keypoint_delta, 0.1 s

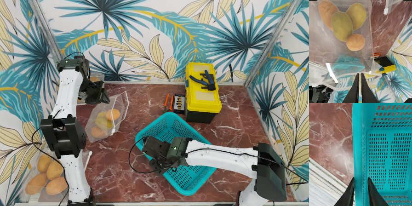R 39 764 286, -19 96 22, 75 0 66, 25. L -198 649 531, 46 88 13, 12 -21 97, 4. Camera 875, 2 78 63, 100 -3 0

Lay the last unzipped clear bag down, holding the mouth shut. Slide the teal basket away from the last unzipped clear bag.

R496504500515500513485500487 L531548512450526466445519475
